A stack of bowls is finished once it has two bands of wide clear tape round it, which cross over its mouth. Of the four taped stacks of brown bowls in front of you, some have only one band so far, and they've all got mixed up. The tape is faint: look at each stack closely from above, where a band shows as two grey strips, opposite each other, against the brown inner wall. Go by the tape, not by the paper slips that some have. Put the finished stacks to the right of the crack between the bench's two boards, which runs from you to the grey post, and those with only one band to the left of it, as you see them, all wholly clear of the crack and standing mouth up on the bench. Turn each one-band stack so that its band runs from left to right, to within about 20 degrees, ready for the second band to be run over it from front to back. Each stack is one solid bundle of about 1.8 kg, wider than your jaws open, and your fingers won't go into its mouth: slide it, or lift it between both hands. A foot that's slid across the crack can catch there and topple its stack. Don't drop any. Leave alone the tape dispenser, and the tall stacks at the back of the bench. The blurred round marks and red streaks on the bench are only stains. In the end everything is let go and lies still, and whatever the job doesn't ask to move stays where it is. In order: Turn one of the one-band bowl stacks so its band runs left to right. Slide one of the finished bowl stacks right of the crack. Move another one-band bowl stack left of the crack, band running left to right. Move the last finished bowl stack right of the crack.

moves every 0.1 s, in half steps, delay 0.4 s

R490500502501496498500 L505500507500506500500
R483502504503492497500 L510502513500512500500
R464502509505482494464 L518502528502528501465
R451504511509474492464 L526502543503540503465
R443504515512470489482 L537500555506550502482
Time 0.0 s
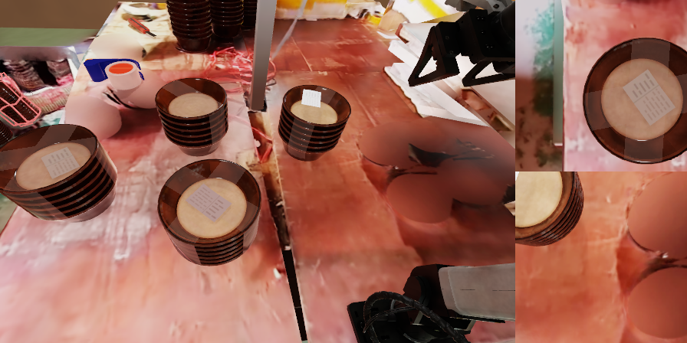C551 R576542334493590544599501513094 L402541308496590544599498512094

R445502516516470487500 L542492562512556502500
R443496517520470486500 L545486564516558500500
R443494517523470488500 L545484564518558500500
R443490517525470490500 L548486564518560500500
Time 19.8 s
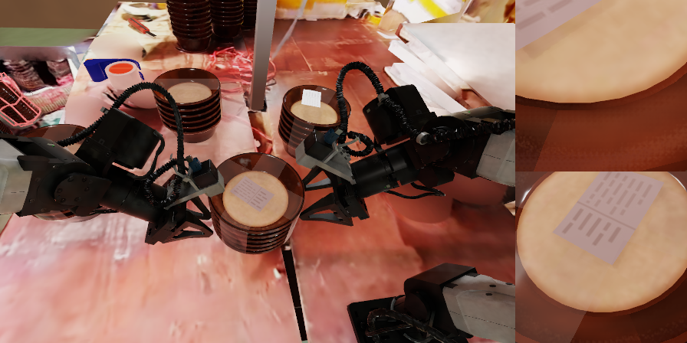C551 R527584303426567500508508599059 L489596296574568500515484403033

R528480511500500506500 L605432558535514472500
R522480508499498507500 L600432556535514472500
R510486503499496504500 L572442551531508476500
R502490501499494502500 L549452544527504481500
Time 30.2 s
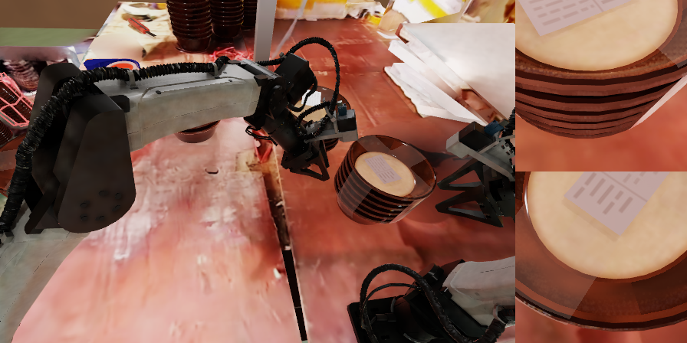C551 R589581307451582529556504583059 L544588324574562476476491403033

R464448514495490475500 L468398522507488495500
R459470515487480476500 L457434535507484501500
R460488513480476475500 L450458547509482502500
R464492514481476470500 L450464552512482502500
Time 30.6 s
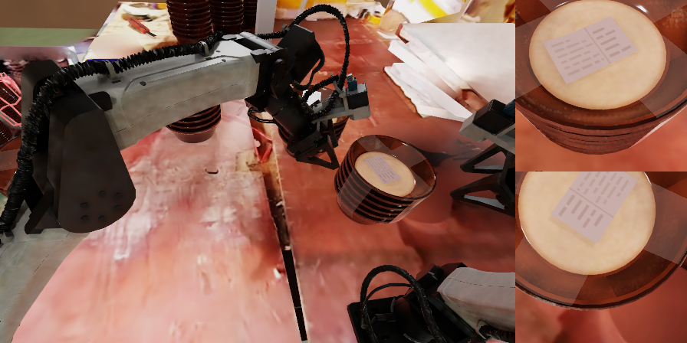C551 R590569307468585542561485578063 L545575325578560479478495403058

R467494517483478467500 L452462554514484502500
R468496522484478466500 L455464553516484500500
R468498525487480463500 L455466556518484500500
R467498530488480461500 L454466558520484501500
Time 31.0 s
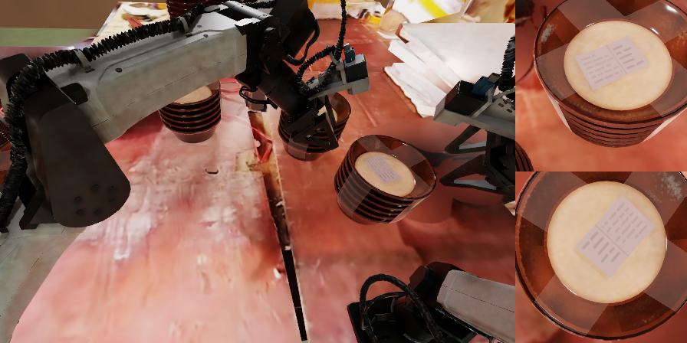C551 R580563309473590533545482588063 L541568331579559485484497401058

R467500532494482458500 L452466562523484501500
R465500535498484456500 L451468566526484501500
R460504537503486453500 L453468570527486499500
R459504542507488451500 L453470573530486499500
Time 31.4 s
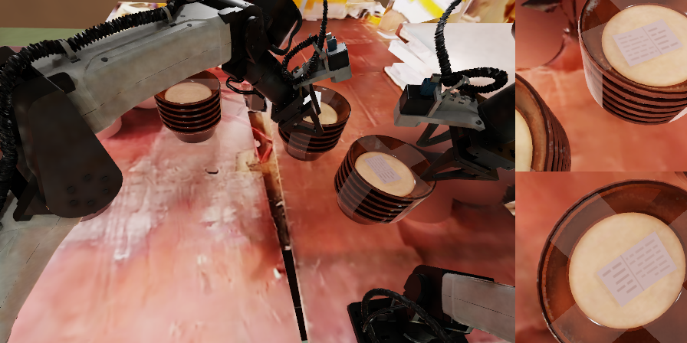C551 R571563311482596520523484596063 L536568338579561493491500400058

R457506545513490451500 L452474575528486501500
R460504547516494453500 L456478573528486501500
R475500542517500465500 L466478558524490499500
R481500541520502470500 L473482553524490499500
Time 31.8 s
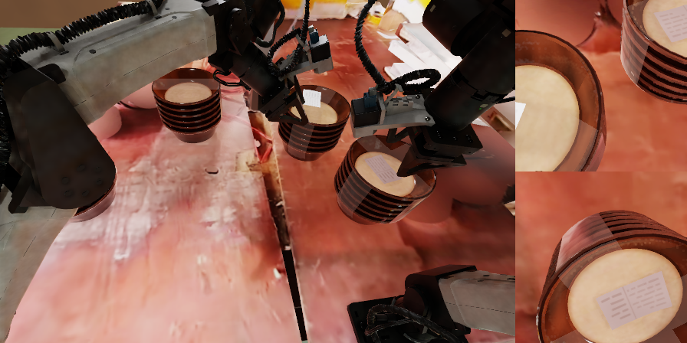C551 R561564313499599514502486599063 L529568347578563502499504400058

R480498538521502473500 L477486549523492501500
R475500539521500473500 L477490546520492501500
R473500535519498477500 L477494543519492503500
R484498531517502483500 L480494538517494501500
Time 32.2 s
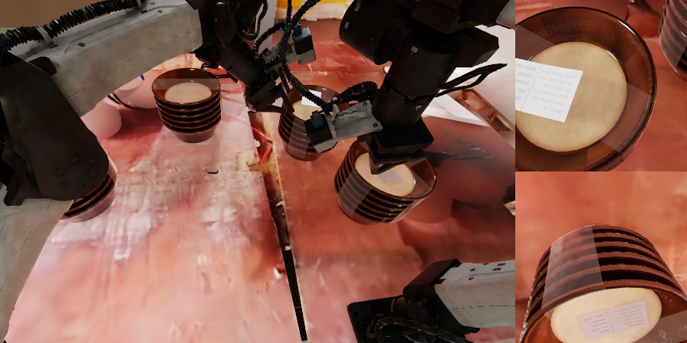C551 R553567316517597516490486598063 L523568355576564511506511401058

R485496530517502486500 L483496535516496500500
R484496531517500486500 L484498534514496502500
R480498530516498485500 L483502535514496502500
R480500530516498485500 L483504535514494502500
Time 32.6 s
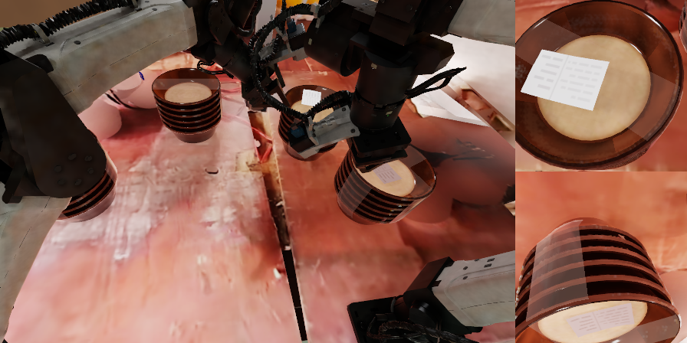C551 R550568318527594521486483597063 L521568359576563516509515402058

R480498530516500487500 L485506537514494502500
R485496527513500490500 L487506531512496502500
R489494525514502493500 L489508525509496502500
R491494523511502496500 L489510522509498502500
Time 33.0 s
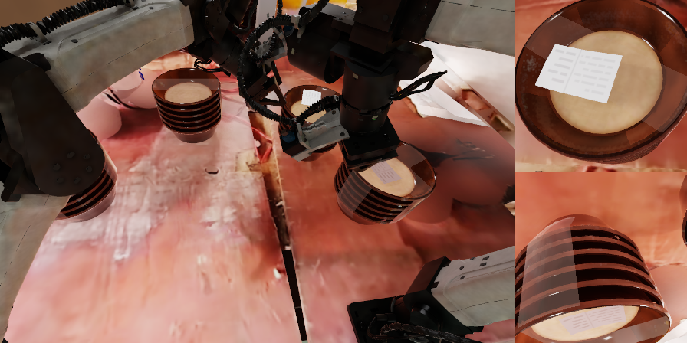C551 R548569319533591524483480597063 L519568361575563519510517402058

R490494521511500496500 L490510521509498502500
R490494521511500496500 L492510522509498502500
R490494521510500495500 L490510521509498502500
R492496519508500497500 L493510518506498502500
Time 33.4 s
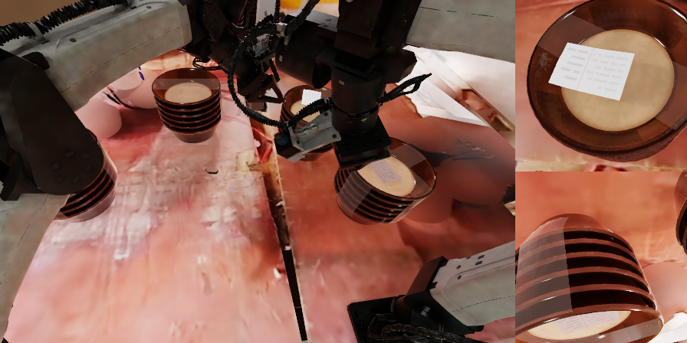C551 R547569320536590526483479596063 L518567363575563521511519402058

R494498513 L495512512
R496498507 L499512504
R496500505 L502512501
R496500505 L502512501
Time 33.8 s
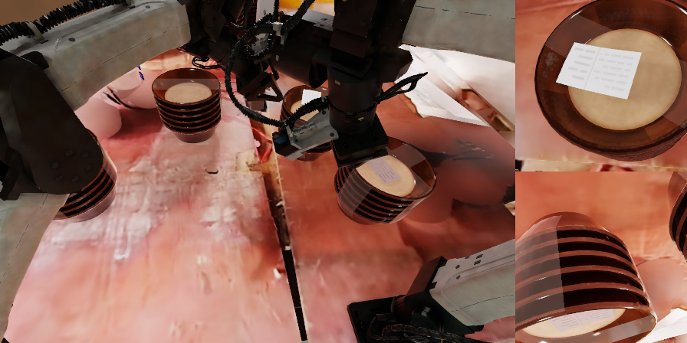C551 R546568321538588528482477596063 L517567365575562523512522403058

R495500503 L501514498
R496500502 L501510498
hold
hold
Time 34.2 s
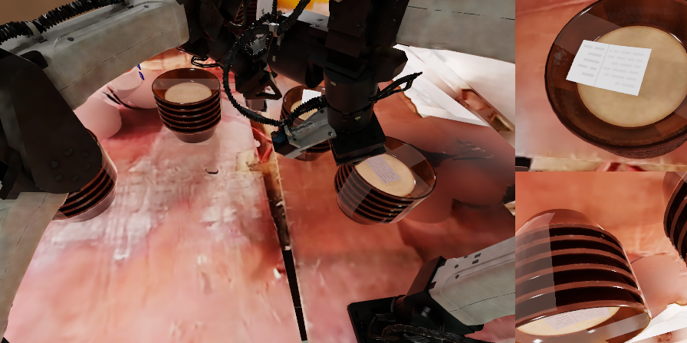C551 R546568322539587530482476595063 L517567366575562525512524404058

hold
hold
R500518494495500496500
R502538488492498491500
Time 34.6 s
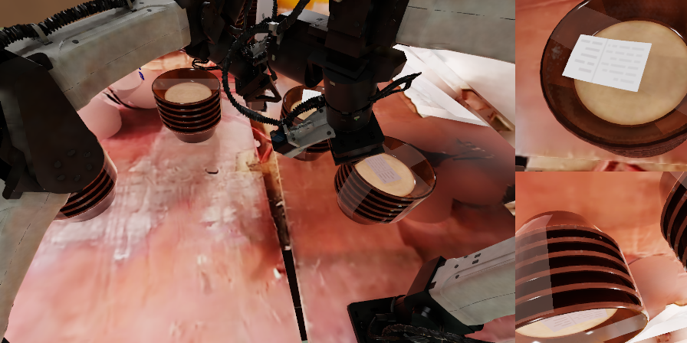C551 R546568322538587530482475595063 L517568366574563524512523403058

R504566480487498481500
R511590472482500474500
R514586475482500474500
R519586484485506474500
R523586491486508473500
R525576492488508474500
R528560492490508478500
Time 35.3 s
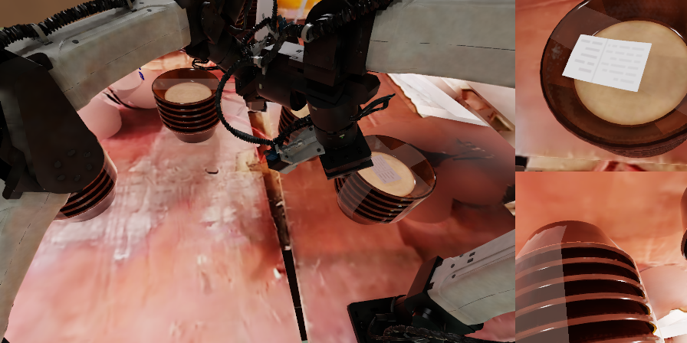C551 R545577320544586526479482596063 L517568366574563524512523403058

R532540493493510484500
R536526491495510488500
R542518491493512489500
R552510489493510486500
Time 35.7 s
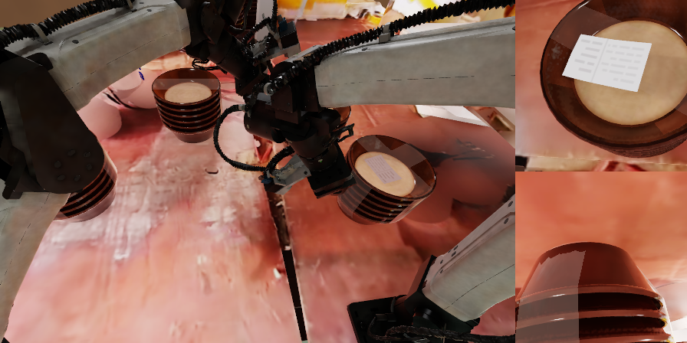C551 R546590319555582519480491598063 L517568366574563524512523403058

R556504487491506482500
R560498482491502477500
R561492481489500472500
R564488481488498474500
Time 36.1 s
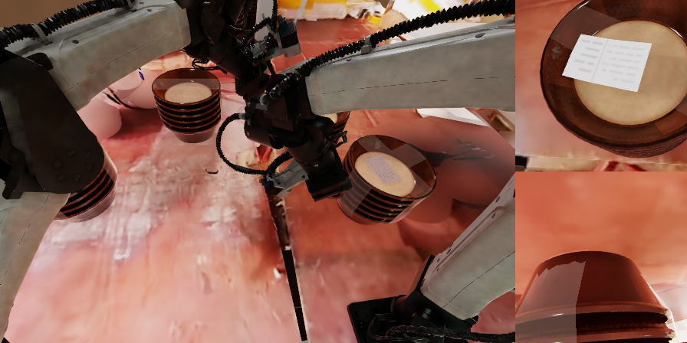C551 R548592320556581517484490598063 L517568366574563524512523403058

R569486480486498473500
R584486485488496471500
R593486490489494472500
R605484497491490474500
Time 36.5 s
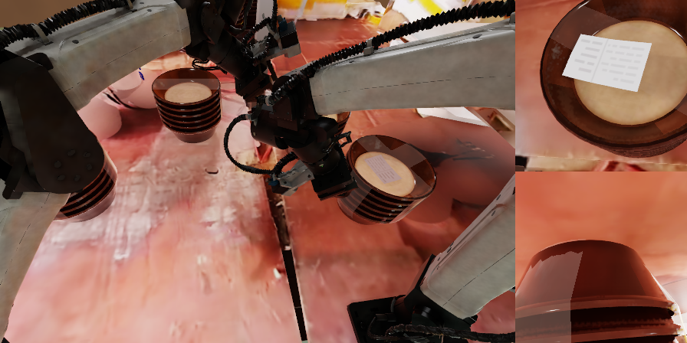C551 R551592321559579517485490598063 L517568366574563524512523403058

R611480505493488478500
R618480509494488479500
R626480510495486478500
R601482502494486476500
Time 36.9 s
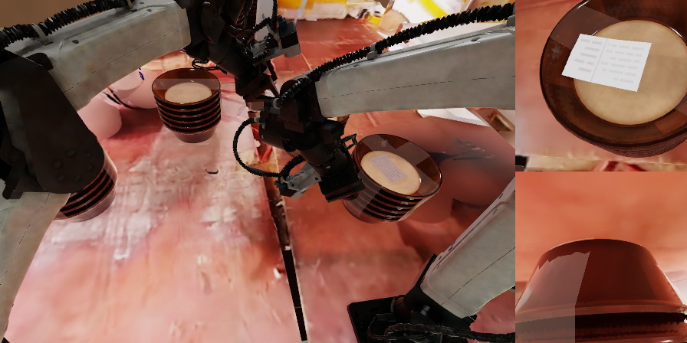C551 R557593320563577514486493599063 L517568366574563524512523403058

R599484501493486478500
R602486503494488479500
R590488503494490482500
R597486504496492480500
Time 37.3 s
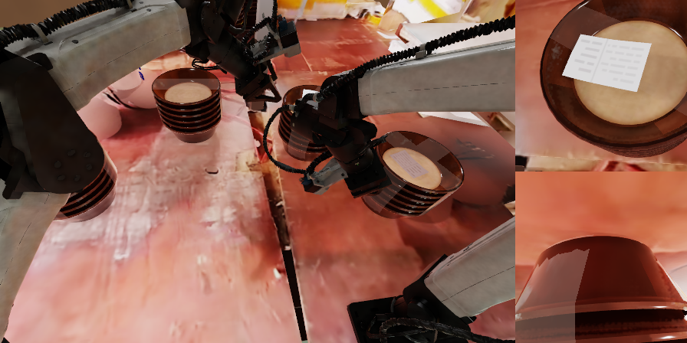C551 R572592324564575516485492599064 L517568366574563524512523403058

R600486503496492480500
R587488500497492482500
R594486501497494482500
R597488501497494482500
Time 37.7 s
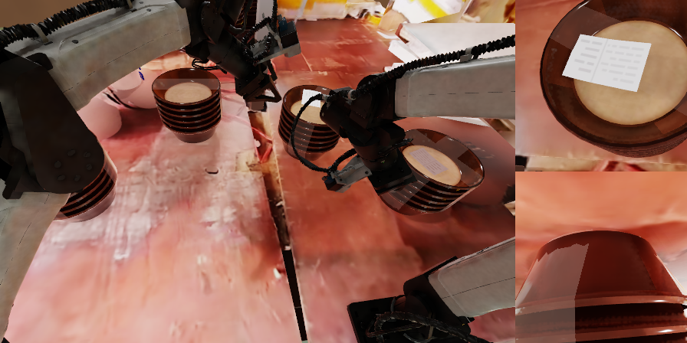C551 R581592326565574517484492598064 L517568366574563524512523403058

R585488499497496485500
R586488495497500485500
R584490490497500485500
R576490488499502486500
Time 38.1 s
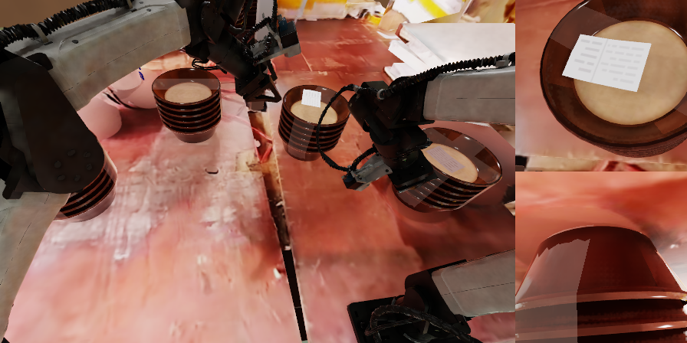C551 R592591328566573518483492598064 L517568366574563524512523403058

R565490482499504489500
R535496480497502492500
R514504478496500499500
R497512476495498503500
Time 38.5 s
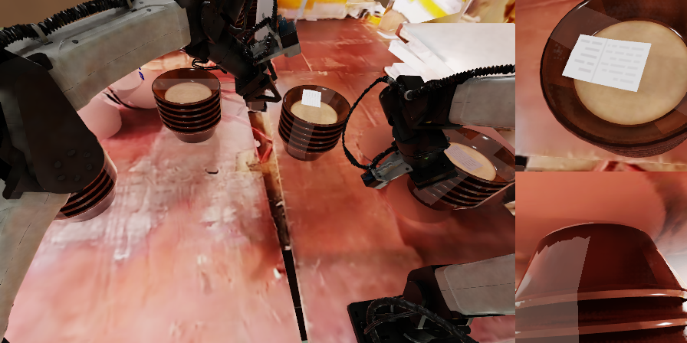C551 R604591329568571517484491598064 L517568366574563524512523403058

R488516474494496508500
R485518474494496508500
R481512476494492508500
R478508476494492508500
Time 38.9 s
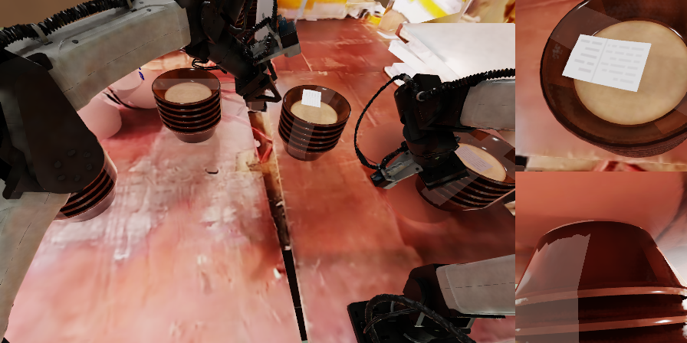C551 R607591329568571516485492598064 L517568366574563524512523403058

R477504475495490506500
R476506472492490506500
R476506469490490505500
R478508468490490505500
R483510467490492505500
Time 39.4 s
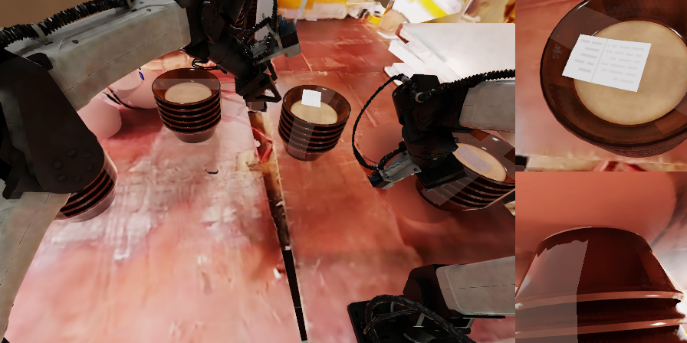C551 R605591329567572519482491598064 L517568366574563524512523403058

R490510468490494505500
R495512469490496505500
R495514469489496504500
R495514469489496504500
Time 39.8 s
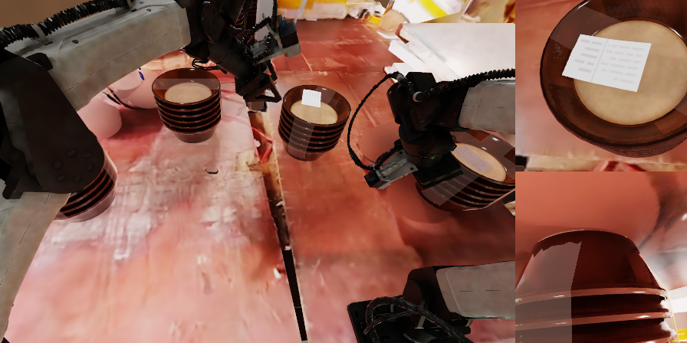C551 R601589330566572522477490597064 L517568366574563524512523403058

R496514471489496504500
R497512476492498503500
R497508485493498502500
R499504492
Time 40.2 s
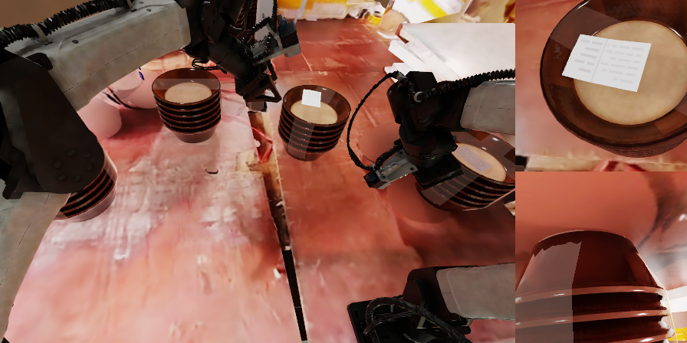C551 R601589329565572522477490597064 L517568366574563524512523403058

R500502497
hold
hold
hold
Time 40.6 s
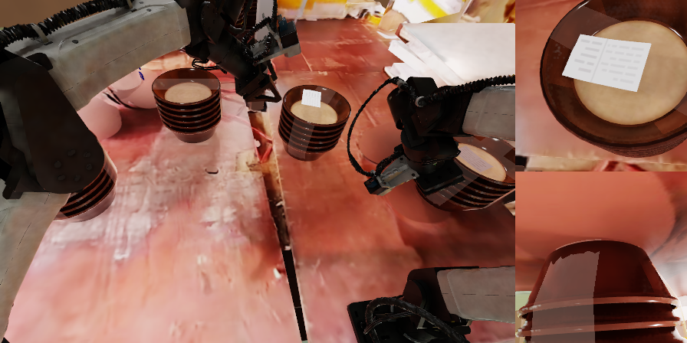C551 R601591326564574520477493597064 L517568366574563524512523403058

R500470500
R502440501
R502438504
R501420511 L500500500500500500506
R500416503 L500500500500500500506
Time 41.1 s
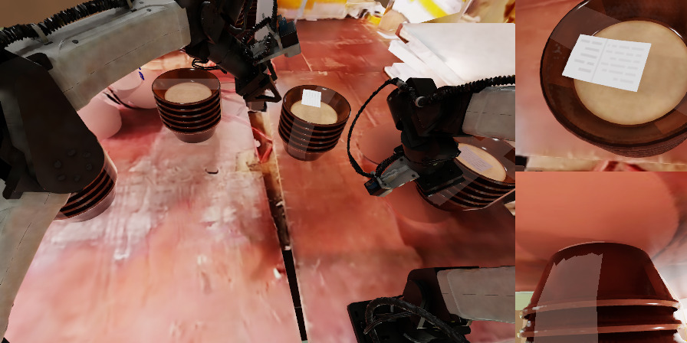C551 R601591325564575519476495597064 L517568366574563524512523403058

R500404503
R500398503
R499398502499500502500
R498402499
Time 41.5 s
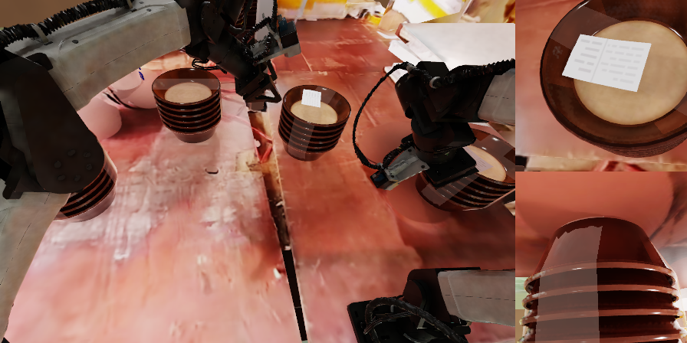C551 R601583325564575520476495597064 L517568366574563524512523403062

R484422515494500516500 L500498500
R473444532490498531500 L501496498
R461476549485498542500 L501498498498500499500
R456498555484500550500
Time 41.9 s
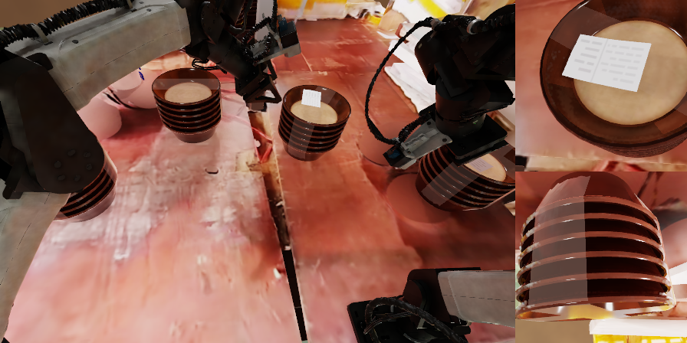C551 R600567327563574522476492597064 L517568366574563524512523403064

R455510553484500552500 L500504497
R451514555489500553500 L500504497496500499500
R449514557493500554500 L498504496494500498500
R447514560497500556500 L498506496494500498500
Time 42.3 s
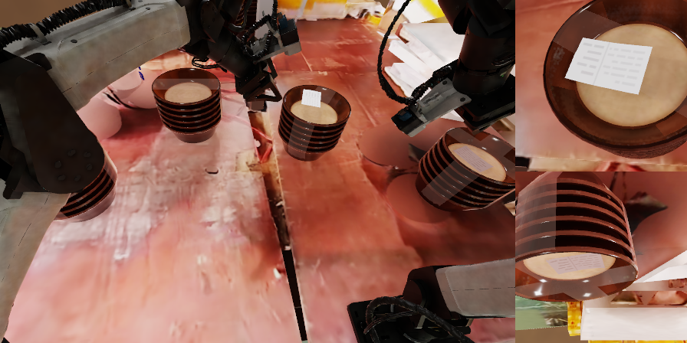C551 R596556334550584521476490597064 L517567366574562524512524404064

R446516564499500557500 L498506496494500498500
R444518565500500558500 L497506497494500498500
R444522568500500558500 L497508497
R443522570502498559500 L496508499
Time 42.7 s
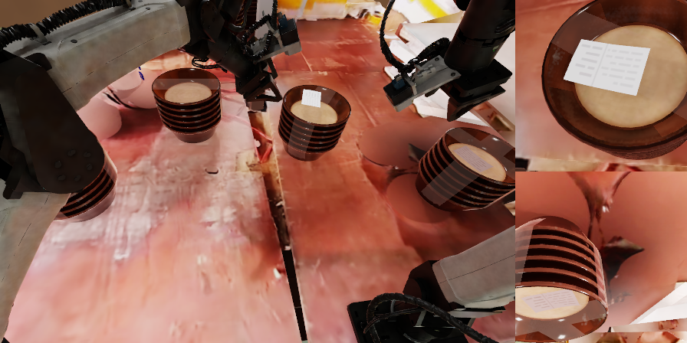C551 R590557342531593518478488597064 L517567365575562524511523403064

R443522570502498559500 L494506500496498499500
R443522573502498559500 L496496502
R444524575499498560500 L497492503
R446524572500498558500 L497488503501500496500
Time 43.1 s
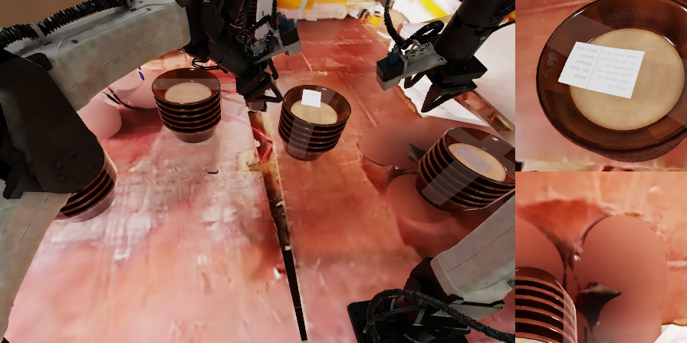C551 R582560352504598518483483597064 L518569364576562521511520403064

R457518553498500546500 L500484503
R461514546499500541500 L500486503
R467508545502500538500 L502488501
R470512545500500537500 L503488500
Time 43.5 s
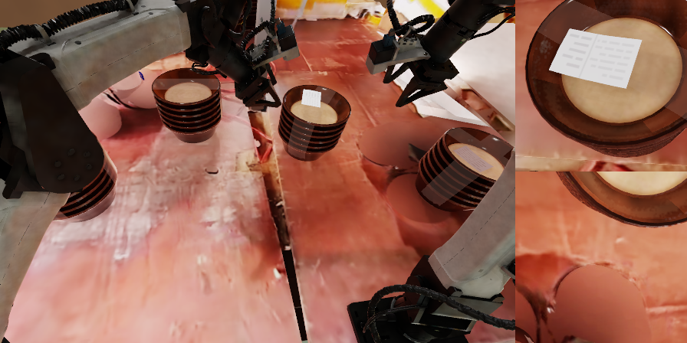C551 R576563360482597518486479597064 L517570364575563520512517402064

R476518540498500533500 L501488498
R481514534499500526500 L501486498
R483510530499502523500 L501488498500500500500
R485508530500502521500 L500490497
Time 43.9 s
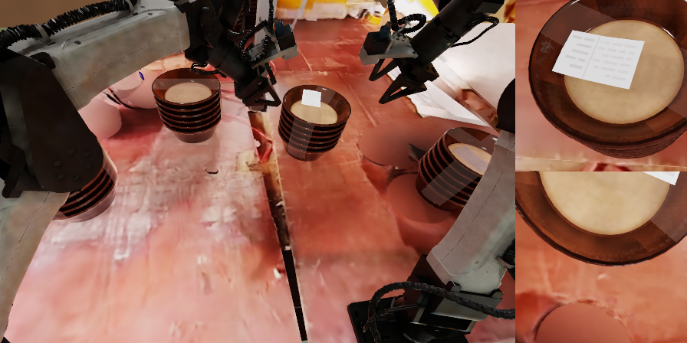C551 R570566366464592517489478597064 L517570365576562520512517402064

R486510532499502523500 L500490497
R487514534499502523500 L501498496
R488516532497502521500 L500500497
R491512526497502519500 L500500497
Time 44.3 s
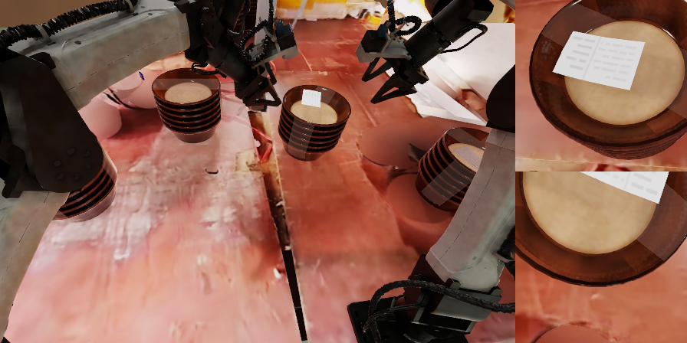C551 R568567368457589516490478597064 L517570365576561520512518402064

R493508523500502516500 L500500497
R496506517500502513500 L501500496
R497506516498502512500 L501498496
R500508516499502510500 L500500497
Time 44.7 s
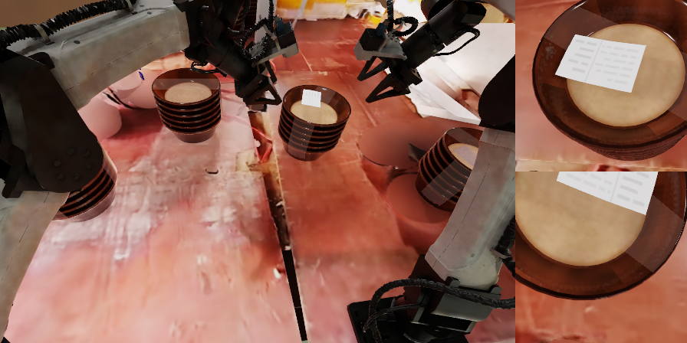C551 R567568370452586515491478597064 L517569365576561521512518402064

R500508516499502510500
R501508511498502509500 L500504497
R499504510498502506500 L500508497
R498500506 L501506498
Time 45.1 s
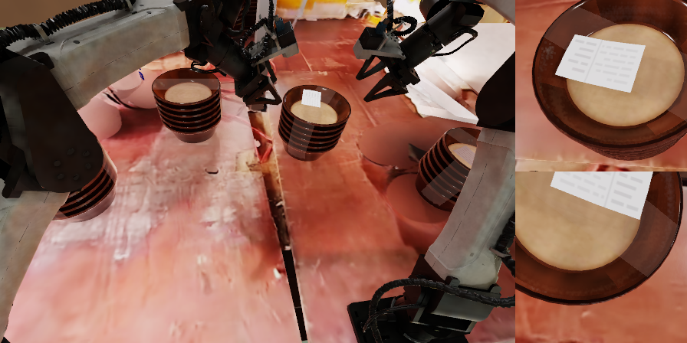C551 R566568371450585516492477597064 L517569365576561521512518402064

L501506498
R498500496 L501506498
R498500496 L500506500
L500506500
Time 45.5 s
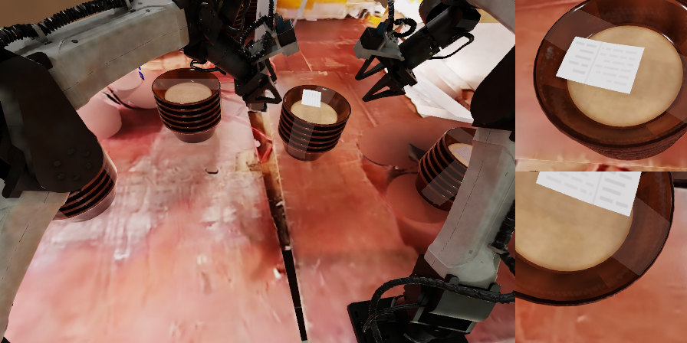C551 R566569373447583516494477597064 L517568365576561520512518402064

L500506500
L500506500
L500506500
R501520498497498500500 L500522500
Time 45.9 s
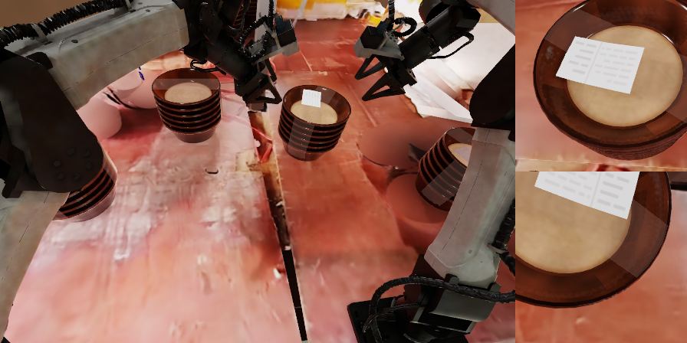C551 R566569373447583516494478597064 L517568365576561520512518402064

R501538498494496500500 L500540500496500502500
R498568499489492501500 L502560501497502503500
R500594500486490501500 L505556507
R500596503489488501500 L508548512507504498500
R496598505492486501500 L512548513510504498500
R491594508494484500500 L520542517514506496500
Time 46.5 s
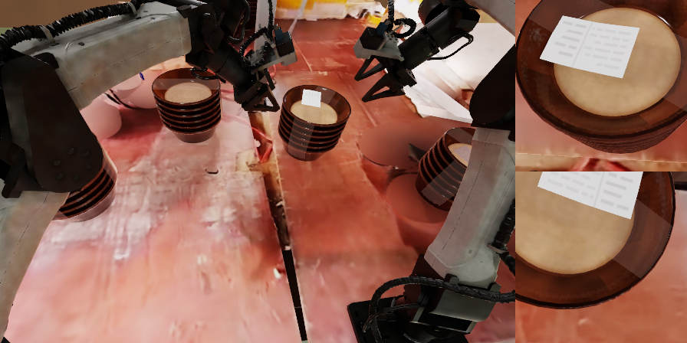C551 R566570372447583514493479598064 L516574364575564517512513402064

R491580508497484500500 L518552513510506498500
R488568505497484500500 L517554511507506501500
R483554501500486500500 L522554511507508501500
R476536501503486500500 L528554508504508501500
